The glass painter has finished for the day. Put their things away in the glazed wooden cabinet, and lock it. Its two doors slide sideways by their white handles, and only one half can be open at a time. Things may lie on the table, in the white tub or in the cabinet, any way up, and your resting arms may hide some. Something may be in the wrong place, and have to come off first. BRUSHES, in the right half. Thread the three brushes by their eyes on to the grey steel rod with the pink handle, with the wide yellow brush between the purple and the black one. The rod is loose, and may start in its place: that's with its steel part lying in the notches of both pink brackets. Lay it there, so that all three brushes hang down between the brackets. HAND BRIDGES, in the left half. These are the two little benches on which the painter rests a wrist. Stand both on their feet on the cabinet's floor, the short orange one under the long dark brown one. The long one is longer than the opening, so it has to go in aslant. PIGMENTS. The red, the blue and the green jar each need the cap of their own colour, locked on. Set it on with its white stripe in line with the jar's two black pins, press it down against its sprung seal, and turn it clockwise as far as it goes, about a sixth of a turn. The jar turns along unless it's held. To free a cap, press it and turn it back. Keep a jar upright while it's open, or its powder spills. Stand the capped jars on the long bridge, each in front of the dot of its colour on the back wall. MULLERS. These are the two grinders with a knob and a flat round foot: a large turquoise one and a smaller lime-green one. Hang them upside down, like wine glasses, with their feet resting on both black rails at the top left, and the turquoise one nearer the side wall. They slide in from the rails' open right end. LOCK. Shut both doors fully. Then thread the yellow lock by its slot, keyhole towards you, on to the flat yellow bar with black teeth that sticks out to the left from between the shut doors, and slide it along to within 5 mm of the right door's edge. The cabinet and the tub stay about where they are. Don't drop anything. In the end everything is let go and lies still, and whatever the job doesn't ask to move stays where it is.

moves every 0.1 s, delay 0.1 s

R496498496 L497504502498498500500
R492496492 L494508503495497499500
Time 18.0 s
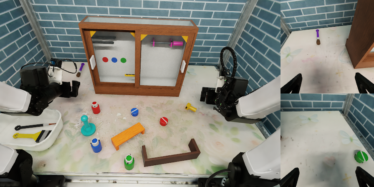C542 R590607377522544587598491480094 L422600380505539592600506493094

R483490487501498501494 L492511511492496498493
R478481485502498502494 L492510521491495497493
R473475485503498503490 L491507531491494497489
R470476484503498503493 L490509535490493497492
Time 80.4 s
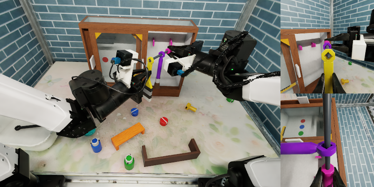C542 R525552368425501566502400504018 L509561347569485571572500430015

hold
hold
hold
hold
hold
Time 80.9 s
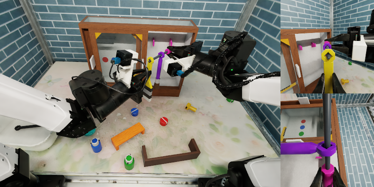C542 R525553368425501566502400504018 L509561347569485571572500430015

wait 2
R499499500501499500490
R498499499
R496499498501498500490 L502499502
R495499497 L503497503
R494499497500497500490 L506497506
R494499497 L509497508
R495499497 L513497513
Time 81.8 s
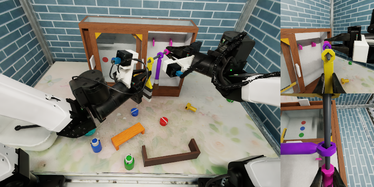C542 R523553367424501565502400504018 L509561347569486571572500430015

R496499498 L515497516
R498499499 L516497516
L515496515
L513496512
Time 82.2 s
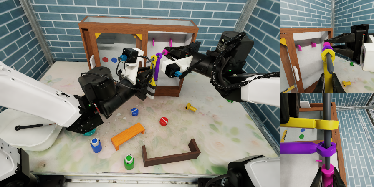C542 R522553367424501564502400504018 L512561351568486572573500431015

L511496510
L508497506
L506497504
L504497503501501500514
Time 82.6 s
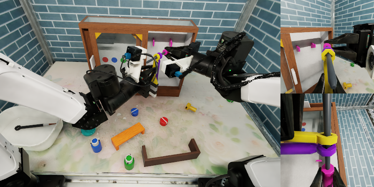C542 R522553367424501564502400504018 L514561353568486572572500431015

L504498502
L504498502501501500508
L504498502
L504498502
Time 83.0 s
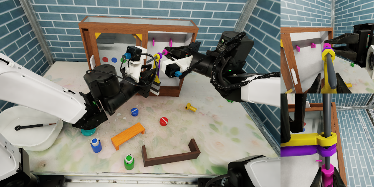C542 R522553367424501564502400504018 L514561353568486572572500431026

L504498502
L504497502
L503496501
L500493499501501498500
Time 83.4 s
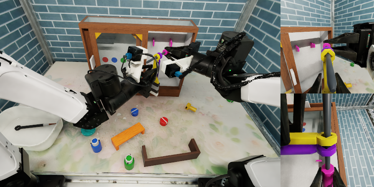C542 R522553367424501564502400504018 L515562354569486571572500431025

L497491497502501497500
L493493493
L489494489501499498500
L483499484499499499500
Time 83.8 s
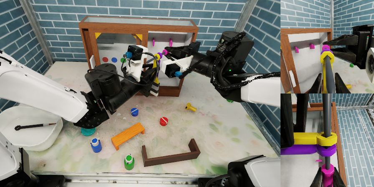C542 R522553367424501564502400504018 L515561354569486571571500430025

L477503480498498500500
L469505478495496500500
L465508477492494501500
L459512479488491501500
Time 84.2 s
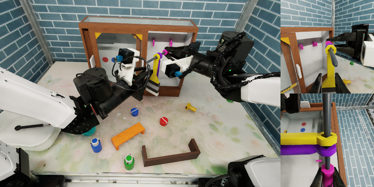C542 R522553367424501564502400504018 L508562349568487572573499431025

L455515482484488501500
L467517489486490502500
L466523492483488504500
L462531493480486505500
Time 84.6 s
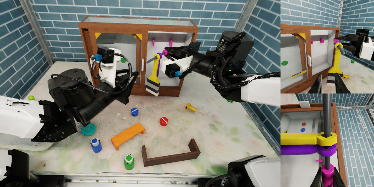C542 R522553367424501564502400504018 L497560344562492578578491438025

L467529493483488505500
L463526492482487504500
L461529492480485504500
L455529489477483503500
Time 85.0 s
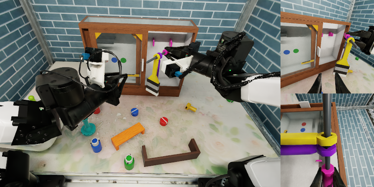C542 R522553367424501564502400504018 L488563342553505584584482448025

L451526489477481501500
L450526490477480501500
L449529490477479501500
L447530489477478501500
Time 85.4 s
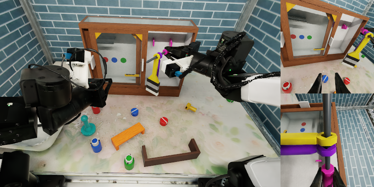C542 R522553367424501564502400504018 L475566340541521589589471466025

L445529489477477501500
L446528488477477500500
L446528487478477499500
L445528487479477499500
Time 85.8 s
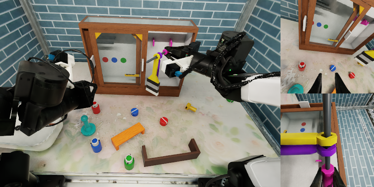C542 R522553367424501564502400504018 L464571337526539588592462489025

L444526486480476498500
L446524486480476498500
L448523485481477497500
L450523484481477497500
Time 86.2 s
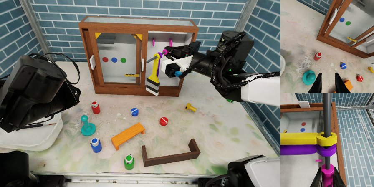C542 R522553367424501564502400504018 L450576335509554584589457518025

L451523483481478496500
L453522483482479496500
L455522483482479496500
L459524484482481496500
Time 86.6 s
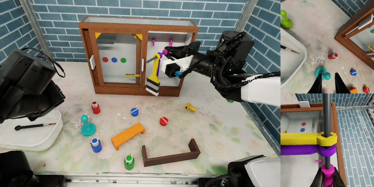C542 R522553367424501564502400504018 L435580334494567574577456546025

L461524485481481496500
L463524486482482495500
L466524487482483495500
L468522489484484494500
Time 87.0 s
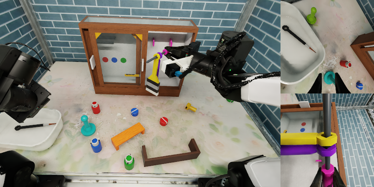C542 R522553367424501564502400504018 L421585332482578560558459571025

L469521492485485494500
L469521493486484493500
L470521495487484493500
L470522498488483493500
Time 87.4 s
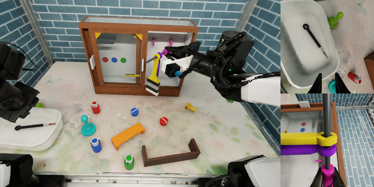C542 R522553367424501564502400504018 L409592331476587543535467587025

L470523501489483492500
L472524504490483493500
L475523505492485494500
L482518505494489496500
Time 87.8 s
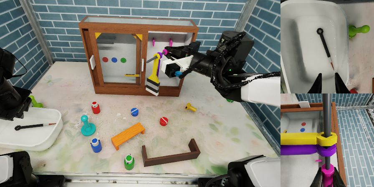C542 R522553367424501564502400504018 L399600333476594526513477596025

L485515504495490497500
L489513503495491498500
L490512501495492498500
L492511498495493498500
